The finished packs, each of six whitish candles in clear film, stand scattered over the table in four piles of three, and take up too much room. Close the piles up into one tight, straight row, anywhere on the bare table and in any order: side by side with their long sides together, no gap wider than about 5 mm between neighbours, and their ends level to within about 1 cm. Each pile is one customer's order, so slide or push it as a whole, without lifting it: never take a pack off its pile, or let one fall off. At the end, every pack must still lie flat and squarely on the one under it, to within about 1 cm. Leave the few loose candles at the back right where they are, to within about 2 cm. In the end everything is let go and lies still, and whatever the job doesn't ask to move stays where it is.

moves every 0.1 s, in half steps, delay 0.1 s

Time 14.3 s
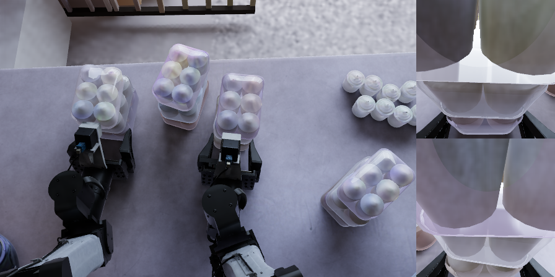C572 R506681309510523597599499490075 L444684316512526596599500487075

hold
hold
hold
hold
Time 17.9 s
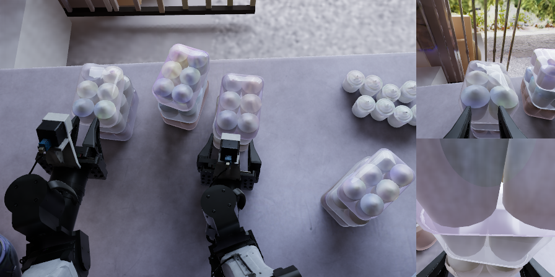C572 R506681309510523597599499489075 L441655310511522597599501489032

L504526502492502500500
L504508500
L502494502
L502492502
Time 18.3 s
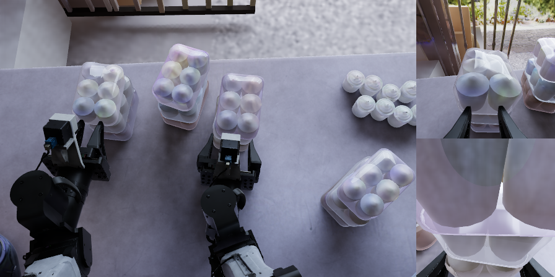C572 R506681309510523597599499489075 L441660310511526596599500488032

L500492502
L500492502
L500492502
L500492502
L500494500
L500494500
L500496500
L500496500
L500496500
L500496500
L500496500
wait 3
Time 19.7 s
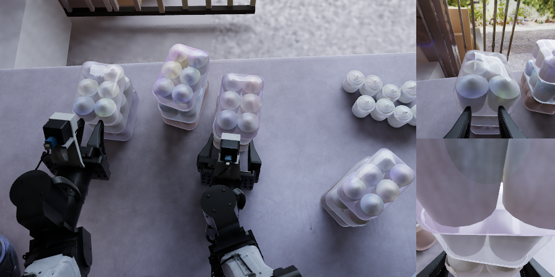C572 R506681309510523597599499489075 L442659310512525596599500488032

hold
hold
hold
R512492501502504500521
R522486503504510500521
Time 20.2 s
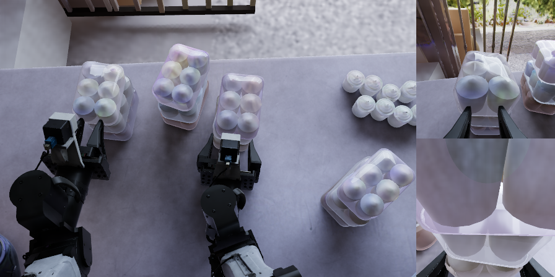C572 R506681309510523597599499490078 L442659310512525596599500488032

R519476481504510500516 L499504478
R514466461504508500500 L499508456
R516458433504510500500 L514520441498502500540
R515444419506512502500 L528516440500504500540
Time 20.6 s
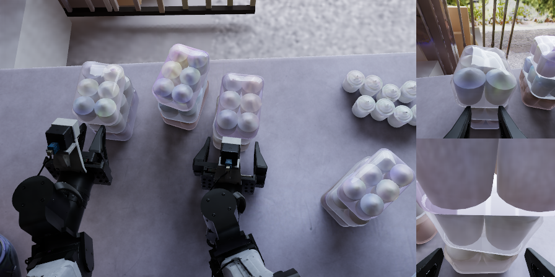C572 R506681303511526596599497489094 L443663306513527595599499487051

R517438419510514503500 L535508448506506500540
R536448428512524505500 L550510469506510502523
R558464435510534505500 L569514490506514502514
R574478438508540504500 L582520505506516500500
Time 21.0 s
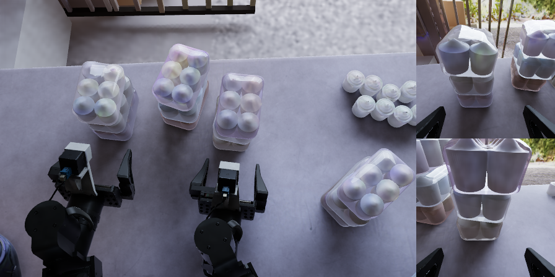C572 R507676291516525595599496484094 L450665300517526595599499483094

R563480458508534504500 L556524501504510500500
R561480458510534505500 L550544501498508500500
R563480454510536505500 L552548501496506500500
R572484442508540504500 L566554506496508500500
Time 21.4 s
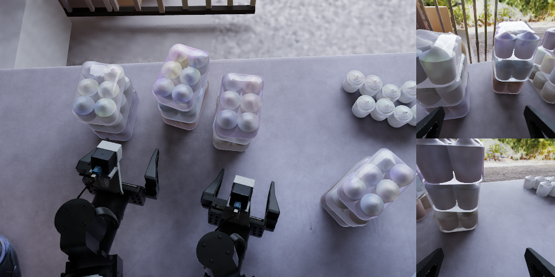C572 R514677285529526592596495471094 L460668301524524594597501475094

R559480455508532504500 L552544503496506500500
R563480452508536504500 L541540520498502500500
R572488440506540504500 L532534540502500500500
R574494438504540502500 L527536546
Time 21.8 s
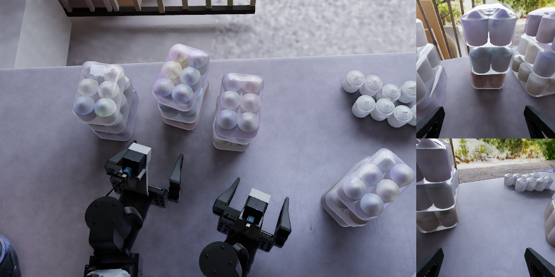C572 R521676279542525588591497458094 L470675304530525592595501469094

R580496433504544502500 L522536537
R584496431504546500500 L512530531
R584496431504546500500 L500522530
R588500441502544500500 L495518520496494498500
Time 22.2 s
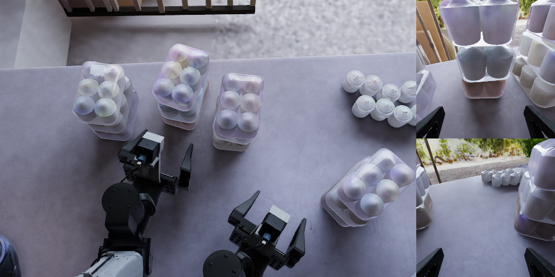C572 R530676271555525580582498443094 L475678310531523592595502467094

R583504451502538498500 L496520508494496498500
R581508459502536498500 L496520502494496498500
R570508462502530498500 L496520500494496498500
R558508467502526498500 L496520500494496498500
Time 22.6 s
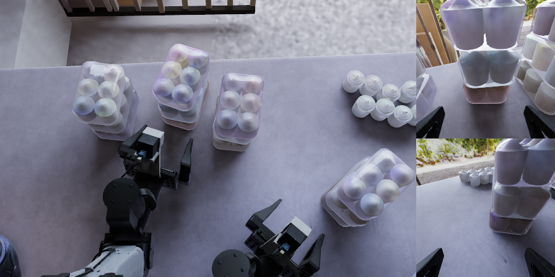C572 R538677267565525572574500433094 L474678311531523592595502468094

R546506471500520496500 L496520500494496498500
R541510476498516496500 L496516500494496498500
R539514480496514496500 L498510500
R539516484496512496500 L498504502
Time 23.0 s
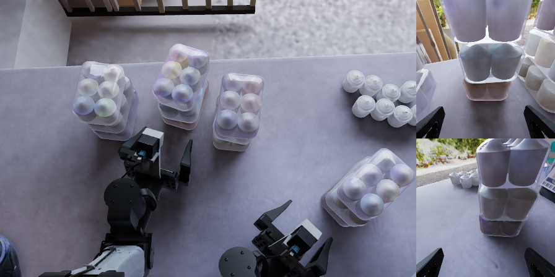C572 R542677266568524569571500429094 L474680311530524592595501469094

R537516488498510496500 L500504500
R533514492500510496500 L500504500
R530512494500508496500 L500506498
R524508493500506498500
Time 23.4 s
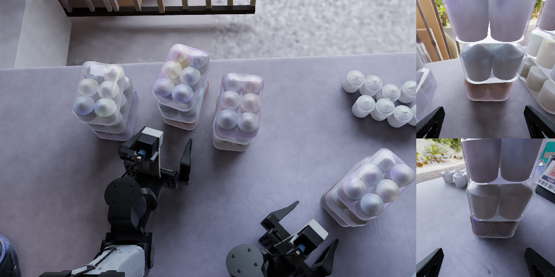C572 R545680266571524566569499427094 L474680311529525592595500470094

R518502495
R514500493
R514500493
R514500493
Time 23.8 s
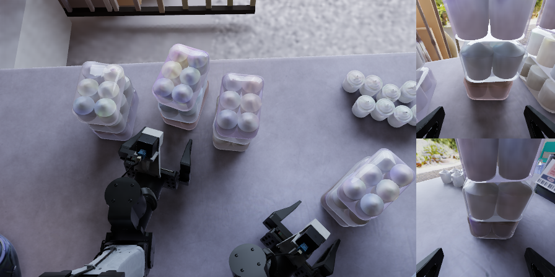C572 R545680266571524566568500427094 L474680311529525592595500470094

R514500493
R512502493
R510502493
R506504492
R504504492
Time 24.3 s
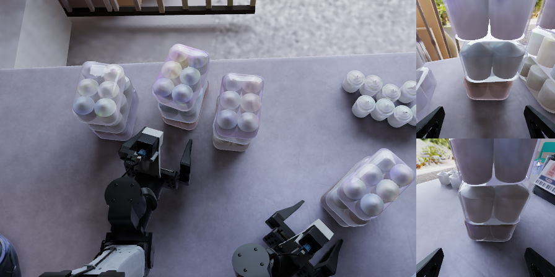C572 R547680266572524566567500426094 L474680311529525592595500470094

R502504494
R502502496
hold
hold
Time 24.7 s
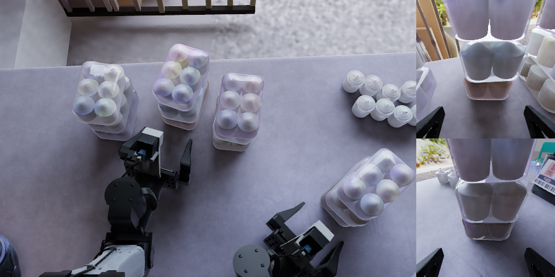C572 R547680266572524565567499426094 L474681311529525592595500470094

hold
R508498508 L504508506498500500500
R515498519502502500500 L509514515496502500500
R528500528504504500500 L516514531
R532500538 L520510539
R522496537506498502500 L516506535
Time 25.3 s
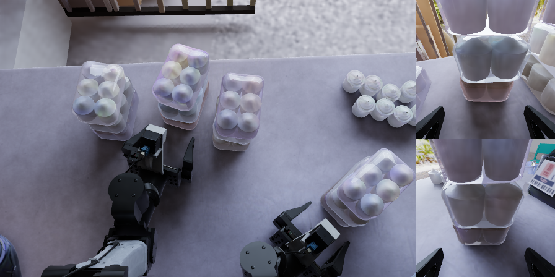C572 R552681267575524562564497423094 L476683314530526592595500469094

R514494539506494502500 L512506529
R508492539506492502500 L506506526
R508494539504492504500 L504504526
R506494534504494504500 L505502524
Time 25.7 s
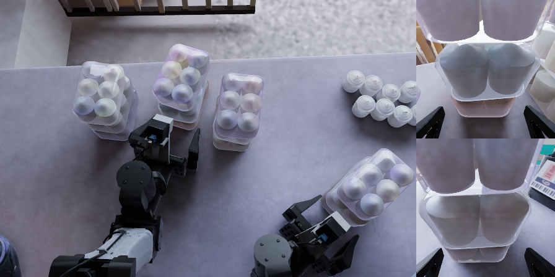C572 R556682270576523561563498423094 L478683319531526591595500468094

R500494528504494504500 L503502516
R499498522502494502500 L503498514
R501504518500494502500 L503496514500498500500
R505504516500494502500 L503492518502498500500
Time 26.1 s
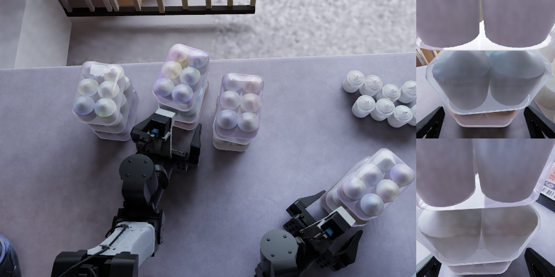C572 R557682271575523561563498423094 L479684321530527591595500468094

R503502516502494502500 L503492516
R497498518502494502500 L501494510
R495498516502494502500 L500498506
R495496516502494502500 L498498504
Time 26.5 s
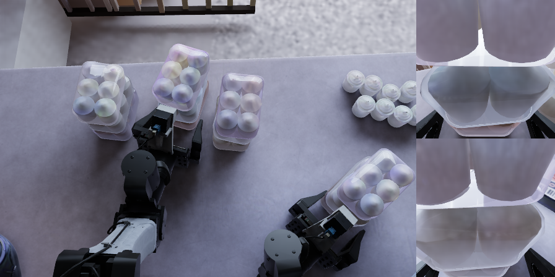C572 R559682271575524561564497423094 L479683322530526592595501469094

R495496516504494502500 L498496504
R493496516504496502500 L500496504
R493496514 L498496504
R495496510502498502466 L500496502502500498466
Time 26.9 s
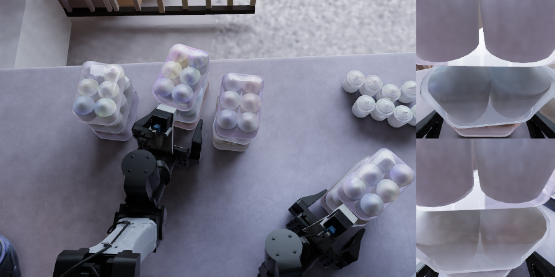C572 R558682272574524562565498424094 L479683323530526592595501469094

R496496504502498502466 L500496502502500498466
R498498502500498502481 L500496500500500498481
R500498500500500500486 L500498500500500498487
R498498500500500500486 L500496500500500498487
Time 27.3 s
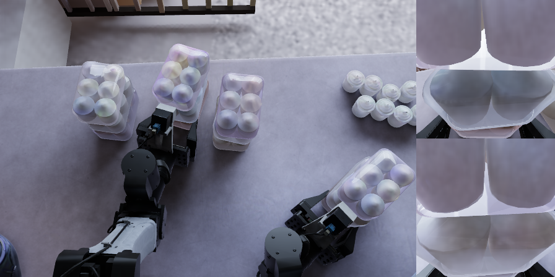C572 R558682273574524563565499424075 L479683323530526592595501469074

R498498500500500500486 L500498500500500500487
hold
R492496506502496500490 L498492498504500498490
R485494511504492500490 L498486496506498498490
R475494521504486500490 L496480492508498498490
R466492528504482500490 L495476488510496499490
R454492537504474500490 L495468486510496499490
R441492547504468500490 L493460486512494499490
R433490556504462500490 L493462484510494499490
R430490560504458500490 L491462483510494499490
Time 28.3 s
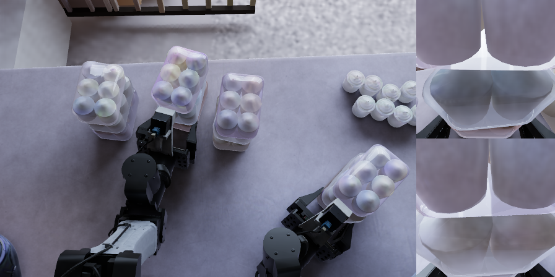C572 R554682276568524569571499430075 L479683321528524593596501471074

R434490558504458500490 L491462483510492499490
R437490556506460500490 L489462483510492499490
R441488557506462500490 L487462483508490498490
R442488559506462500490 L487462481508490500490
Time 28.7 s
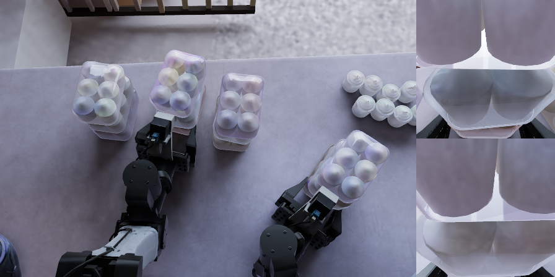C572 R549682283558525578581499441075 L478683319525524594596501474074

R446488557506462500490 L485462481508488498490
R452490557506464500490 L483462481510488499490
R459492554502464500490 L483462483510488499490
R463496554500466500490 L483462483510486499490
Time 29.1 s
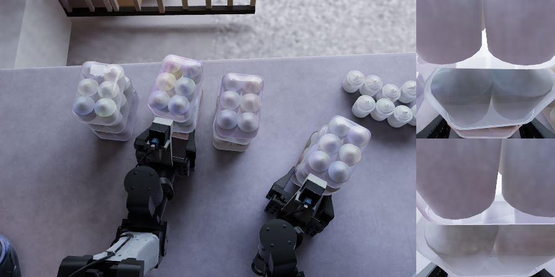C572 R544682289546525585588499453075 L477683317522524595597501477074

R457500552500464500490 L483462485508486498490
R453504551498464498490 L483462485508488498490
R449506551498462498490 L483462485510488499490
R447506551498462500490 L483462487510490499490
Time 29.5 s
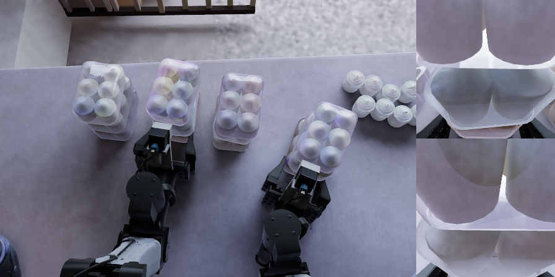C572 R540682296535526590593499464075 L476683315518524595598501481074

R447506549498462500490 L483462487510490499490
R447506547498462500490 L485462489508490498490
R456506533498470500490 L487462491508492498490
R460506528498474500490 L486462493510492499490
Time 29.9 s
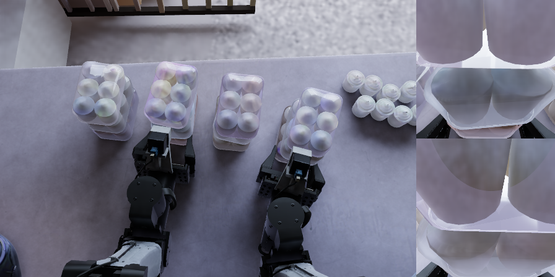C572 R536682302523526594597499476075 L476683313516524596599501484074

R463506524498476500490 L486462493510492499490
R465504522500478500490 L486470493506492500490
R467502518502480500490 L486476495504492500490
R471502514502482500490 L490482499504494500490
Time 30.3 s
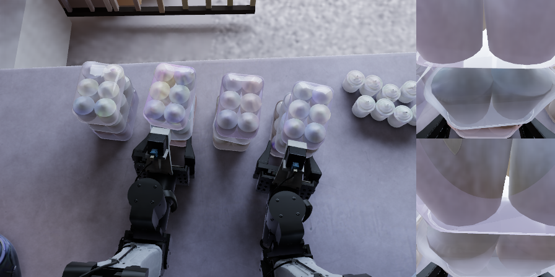C572 R534682304518527595598499482075 L475683312514525596599501485074

R473500512502484500490 L492488504502496500490
R473498512504486500490 L492494504500496500490
R473496512504486500490 L492500504
R475496511504486500490 L494500504498496500490
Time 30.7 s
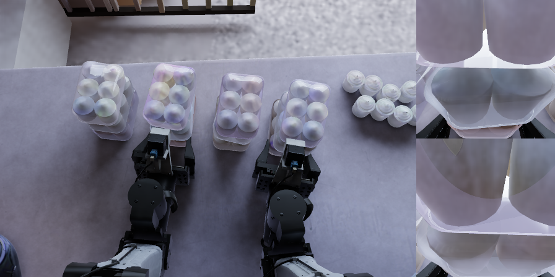C572 R534682305516527595599499484075 L475683312514525596599501485074

R477496511504488500490 L494500504
R477498509504488500490 L494500504
R477498509504488500490 L492500504
R477496509504488500490 L492500504
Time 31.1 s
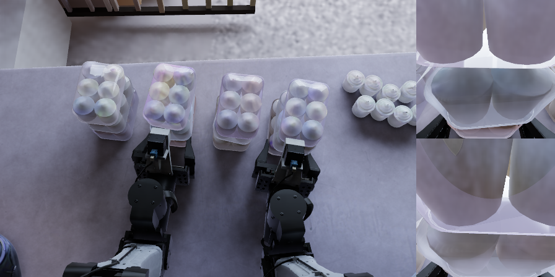C572 R533682305515527595599499485075 L475683312514525596599501485074

R479498509504490500490 L492500504
R484498505504494500490 L494500504
R490498503 L496500504
R494498500 L496500502
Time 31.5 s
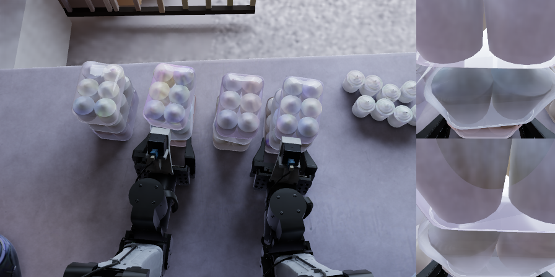C572 R532682306511525596599499489075 L475683313513525596599501486074

R494498500 L496500502
R496498500 L496500500
R496498500 L496500500
R496498500
hold
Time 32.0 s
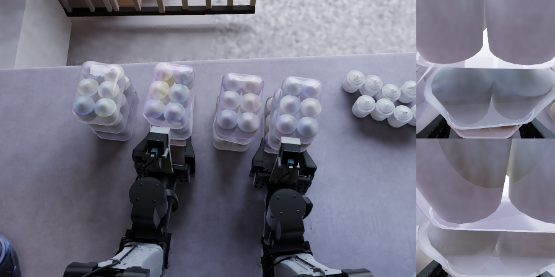C572 R531682306511525596599499489075 L475683313513525596599501486074

hold
hold
R504498500
R504498500
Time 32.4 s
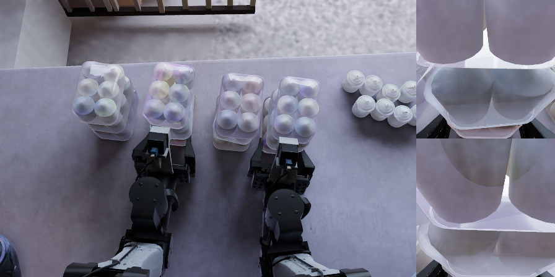C572 R530682306510525596599499490075 L475683313513525596599501486074

R504498500
R504498500
R504498500
R504498500
R504498500
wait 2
R504498500
R512500499500504500518 L510502499500504500521
R520500497498508500518 L520502497500508500521
R516488473500508504514 L518488471500508496516
R511478449500508506500 L521468445502510492500
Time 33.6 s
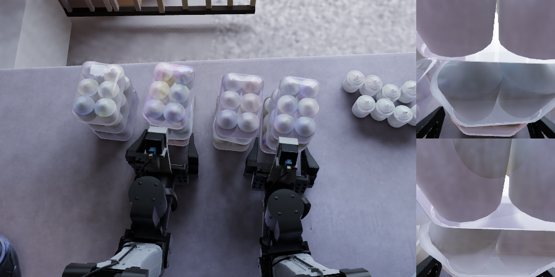C572 R530682306510525596599500490092 L474684312511528595599499489093

R515466425501510514500 L506452426505508486500
R519446421505512518500 L496436432509508481500
R524440427509512521500 L488434441511506479500
R537452450509512523500 L476446468511508477500
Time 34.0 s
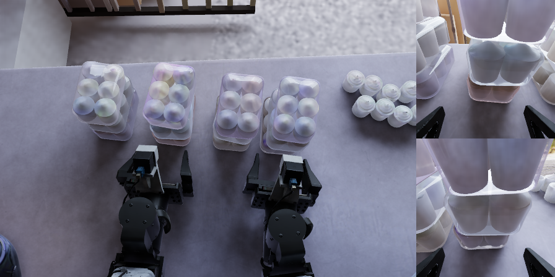C572 R530679296510527596599506488092 L470680301509531595599493493093

R544470471507512524500 L472460492509508477500
R551482485504510526500 L465470508509510477500
R557486485502510528500 L463474510507510476500
R557486485502508528495 L467472514507512476495
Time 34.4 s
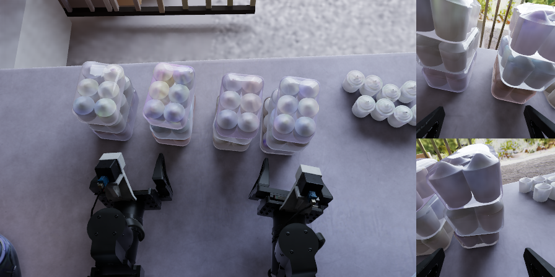C572 R535673292512524596597519484092 L457677298506529595598479500093

R551486487502506528495 L467468518507514476494
R549490487500504530495 L469468520507514478494
R547494485498504530500 L469470520507514478500
R547496483496504530500 L469470518507514478500
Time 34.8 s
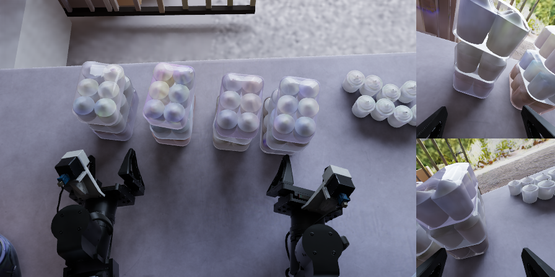C572 R542670292511522597593533482086 L444675300505528596594467505087

R547500483496504528500 L469472518507514478500
R547502483496504528500 L467476518505514478500
R547504483494504530500 L467480518505514478500
R549500485496504532493 L463484520503514476493
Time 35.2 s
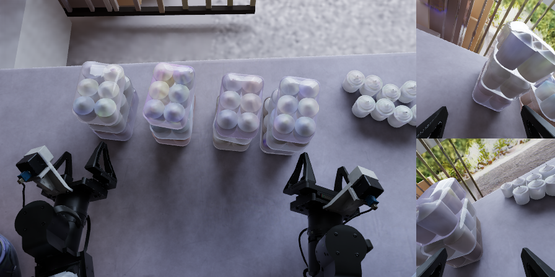C572 R549668292510522597587546480086 L432671302504526596589456508086

R553496487498506534493 L459488520502514474493
R555494491498506534500 L455496521500514470500
R542496495498506528500 L479508517499516476500
R538490506500506530500 L481518521498516472500
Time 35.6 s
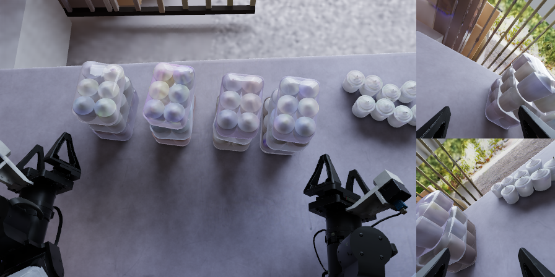C572 R556668291510523597578558478079 L418666304503523597582444511080

R537488514502506534500 L480520527496516468500
R539490514502506532500 L476512533498514468500
R540498526502510540500 L483512545500510462500
R532512538501510546500 L500518560501510454500
